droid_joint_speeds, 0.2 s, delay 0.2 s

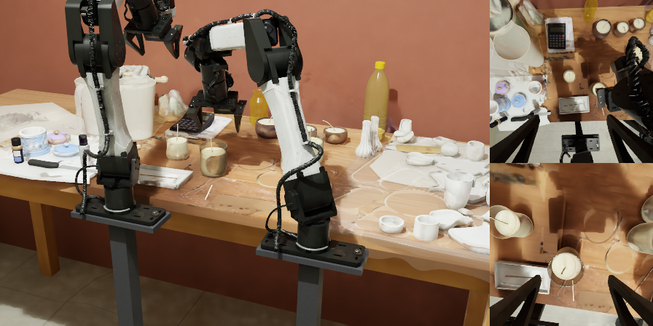R joints 51 119 107 -66 12 40, 309 111 130, 29 3 -96, 17 -99 2, 93. L joints 12 77 99 -84 7 12, 278 258 316, 48 -2 -88, -4 -100 1, 94. Camera -957 -442 602, 86 33 -38, 36 -93 0

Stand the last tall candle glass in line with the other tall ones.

[0.00, 0.01, 0.01, 0.00, 0.00, -0.01, 0.00, 0.00, 0.00, 0.00, 0.00, 0.00, 0.00, 0.00]
